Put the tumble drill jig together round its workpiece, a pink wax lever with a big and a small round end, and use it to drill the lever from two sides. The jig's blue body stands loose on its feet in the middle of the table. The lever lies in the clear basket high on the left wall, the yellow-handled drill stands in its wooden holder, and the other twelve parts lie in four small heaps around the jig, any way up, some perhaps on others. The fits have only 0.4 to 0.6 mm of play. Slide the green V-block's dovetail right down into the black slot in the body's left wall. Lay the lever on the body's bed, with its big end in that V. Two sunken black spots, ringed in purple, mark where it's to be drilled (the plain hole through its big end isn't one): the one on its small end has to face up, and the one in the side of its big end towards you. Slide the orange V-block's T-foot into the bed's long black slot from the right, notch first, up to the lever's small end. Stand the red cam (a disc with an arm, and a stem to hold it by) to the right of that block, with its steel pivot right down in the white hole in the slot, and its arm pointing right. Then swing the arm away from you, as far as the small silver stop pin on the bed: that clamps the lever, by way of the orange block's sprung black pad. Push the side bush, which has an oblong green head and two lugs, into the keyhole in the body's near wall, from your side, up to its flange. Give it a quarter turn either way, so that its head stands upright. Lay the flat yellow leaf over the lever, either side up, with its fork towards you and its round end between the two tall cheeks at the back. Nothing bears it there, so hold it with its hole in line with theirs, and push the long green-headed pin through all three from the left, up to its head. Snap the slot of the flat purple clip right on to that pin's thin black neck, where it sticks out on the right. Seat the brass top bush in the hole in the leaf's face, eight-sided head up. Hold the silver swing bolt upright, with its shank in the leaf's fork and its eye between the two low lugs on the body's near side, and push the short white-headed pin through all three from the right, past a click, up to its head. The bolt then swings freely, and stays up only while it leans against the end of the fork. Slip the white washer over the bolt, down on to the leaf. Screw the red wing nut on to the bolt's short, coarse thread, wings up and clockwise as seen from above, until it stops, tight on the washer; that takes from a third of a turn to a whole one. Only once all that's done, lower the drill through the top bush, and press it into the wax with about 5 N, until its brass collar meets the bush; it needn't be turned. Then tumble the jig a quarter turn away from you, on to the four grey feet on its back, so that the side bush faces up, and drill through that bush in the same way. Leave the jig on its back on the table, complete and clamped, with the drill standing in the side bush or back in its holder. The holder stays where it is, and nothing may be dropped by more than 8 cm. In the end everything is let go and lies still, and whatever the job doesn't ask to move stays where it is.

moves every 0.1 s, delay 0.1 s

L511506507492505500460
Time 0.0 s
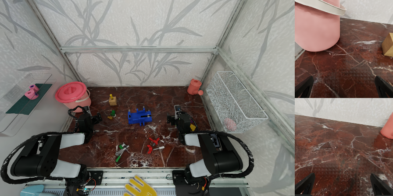C551 R550684363494534594599490510095 L399683364468542585594499535095

L522511514485510499460
L535513518476516499479
L545515517470521498500
L549518503463523498500
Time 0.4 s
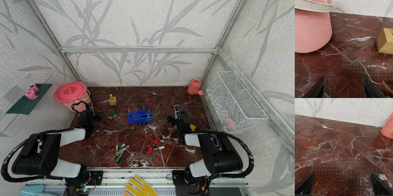C551 R550684363494534594599490510095 L405683369476552582596502527056

L549522489459524498500
L544520475459522499500
L540516466460521499500
L532512462465517499500
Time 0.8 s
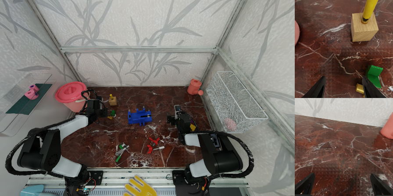C551 R550684363494534594599490510095 L421684370494575565600504504056

L525507463470514499500
L518505467476511499500
L514503472480509499500
L510502480486507499500
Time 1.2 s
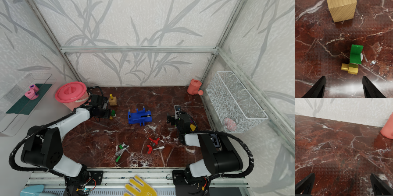C551 R550684363494534594599490510095 L428685362502589545599503490056

L507502487491505500500
L504502492494503500500
L503500497497502500500
L503499499
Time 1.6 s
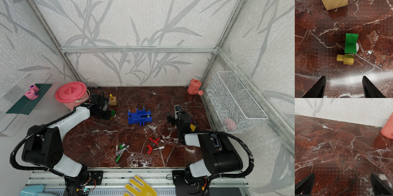C551 R550684363494534594599490510095 L429685358504593537599501487056

L503499501
L503499501
L502499501
hold
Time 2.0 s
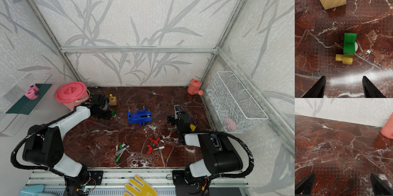C551 R550684363494534594599490510095 L430685358504593536599501486056

hold
hold
hold
R488489511499496500460 L493492491504509496500
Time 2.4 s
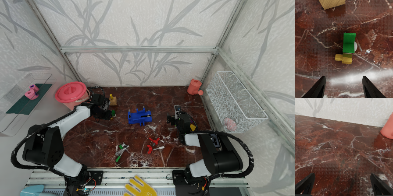C551 R550684363494534594599490510095 L430685357505593536599501485056

R476479522499492499460 L487483482509517492500
R460459532499486499471 L483475472516525490500
R448444536499482499490 L484468470522529489500
R441443528497479499495 L494471477524529491500
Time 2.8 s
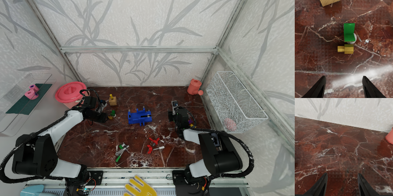C551 R544677370487535593598490517049 L425681351516590540596495472056

R437445519495478498500 L501477482522527493500
R431457511493476498500 L505485487519522496500
R425467508493474497500 L505488489516518497500
R419488507492472497500 L504491494512512498500
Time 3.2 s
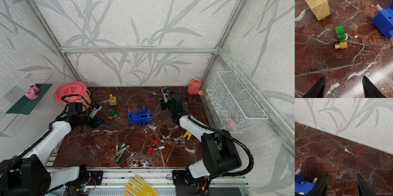C551 R524657380468534588592489538047 L423674344532581550587496451056

R416507507491471496500 L503494497509507498500
R414515502491471496500 L503497499506504498500
R413512499493471497500 L502499499504502498500
R412507493496471499500 L501498500504501499500
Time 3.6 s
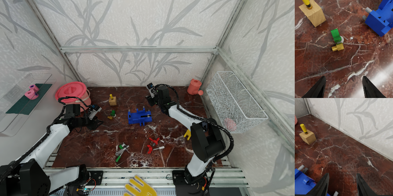C551 R498659384446542573578491562047 L423673342537577552583498444056

R412505490498472500500 L500498500504501499500
R417517485498473500500 L499498500503500499500
R421528482497474500500 L499498500
R428542479497475500500
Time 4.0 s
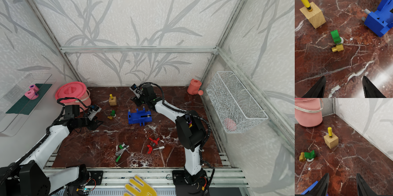C551 R471663382429544555558493581047 L423673342538575554582499443056

R433549478498477500500
R442547477499480501500
R448539479501482503500
R457525483503485505500
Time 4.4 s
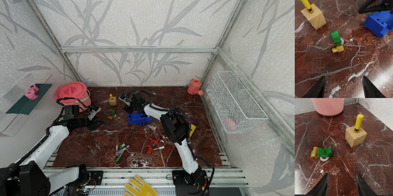C551 R452684374421551535540498592047 L424673342538575554582499443056

R463514487504487506500
R471506491504489506500
R475507491503490505500
R482507492502493504500
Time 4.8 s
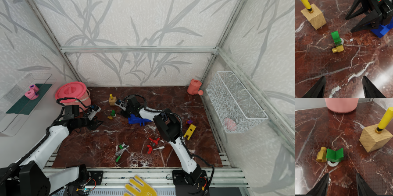C551 R444691371417548528530497595047 L424673342538575554582499443056

R487506493501495502500
R491505494500496501500
R493505495499496501500
R493504495499496501500
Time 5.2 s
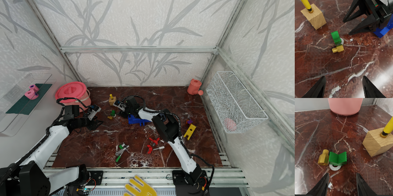C551 R441691370415546526528496596047 L424673342538575554582499443056

R493504496499497501500
R494504496
R496503497
R498503498
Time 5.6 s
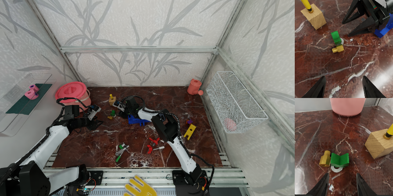C551 R440692369414545524526497597047 L424673342538575554582499443056

hold
hold
R501501501
R501501501
R501501500
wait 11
R499502499
R497503498497500499500
R492507500
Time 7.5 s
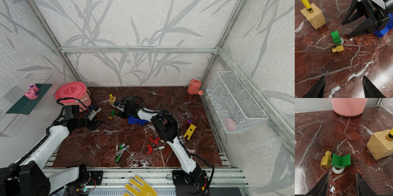C551 R439692369414545524525497597047 L424673342538575554582499443056

R487509501
R485510502
R489507501
R490504502
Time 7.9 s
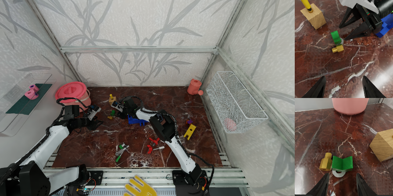C551 R436695369414546522524499597047 L424673342538575554582499443056

R491503504
R490502505
R489500505
R488496505503501503500
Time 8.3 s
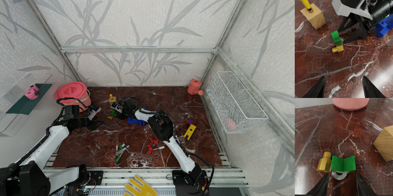C551 R435698369415548521524501597047 L424673342538575554582499443056

R489496504503501503500
R491496504503500502500
R492496503503500502500
R493496503502500502500
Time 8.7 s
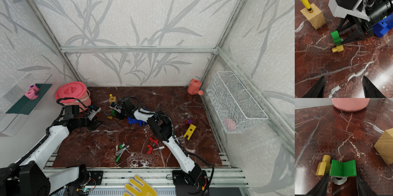C551 R433698369415548522525500597047 L424673342538575554582499443056

R495496503
R495496503502500502500
R495496502502500502500
R496496502
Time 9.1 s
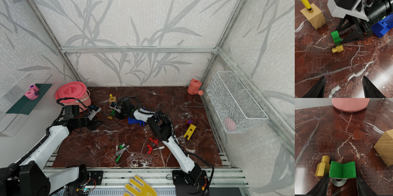C551 R432698370415548522525500597047 L423673342538575554582499443056

R496496502
R497496501
R498496501
R499496501
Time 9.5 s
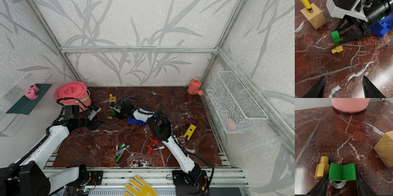C551 R432698370415547522525500597047 L423673342538575554582499443056

R499497501
R499497501
R500498500
R500498501
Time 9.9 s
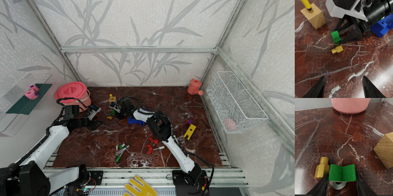C551 R431698370414546522525499597047 L423673342538575554582499443056

hold
hold
R500499500500500500482
R500499500500500500482
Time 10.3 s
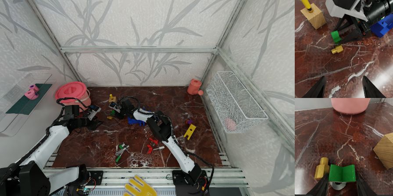C551 R431697370414546522525499597042 L423673342538575554582499443056

R500499500500500500490
R500499500500500500491
R500499500500500500491
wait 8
R501483500
R501467499
R510448490496500504490
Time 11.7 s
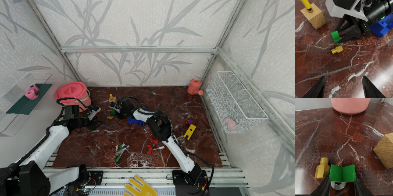C551 R431697370414547522525499597038 L423673342538575554582499443056

R517428482493499509490
R530418467489498515490 L512503496497508497500
R538417457486496519490 L524506491494516495500
R545432449485495521490 L540508484491527489500
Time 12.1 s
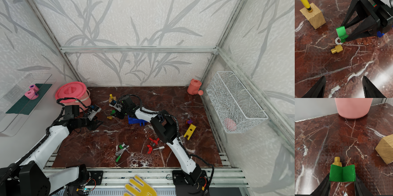C551 R436685362413545518525510596038 L424673342540575552581498442056

R548447447484494521490 L551505480489534485500
R548463443484493519490 L558496476490538479500
R546469440485491519490 L560489473491539475500
R540474445489491517490 L558482471492536470500
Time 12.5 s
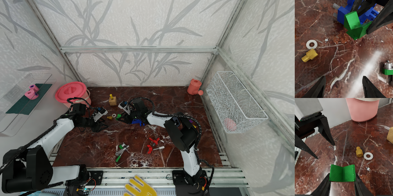C551 R452675344407535508520533592038 L436677335560575528560480423056

R536477450492492516490 L557476471491534467500
R528482461495493514490 L551472475492528466500
R524487467497494512490 L545469479493523467500
R519488475499495510490 L536470484494516470500
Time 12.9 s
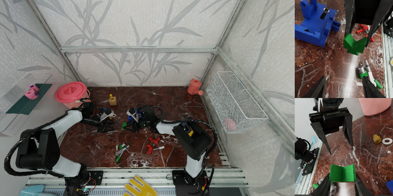C551 R462674329403525500512546588038 L450673328582557499526461412056

R517488479500496509490 L530471489494511473500
R512485486502497508490 L524474493494507477500
R508483491504497506490 L520476496495505480500
R506483495504498505490 L514481497496503485500
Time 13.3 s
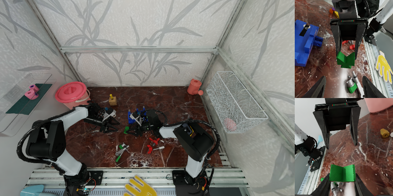C551 R466675324402520496508551586038 L457667325591538486506453412056

R506485496504498504490 L510485499496502489500
R506487496503498504490 L507489499496501492500
R506488496503499504490 L506491500496501494500
R505490497503499503490 L506493499496501495500
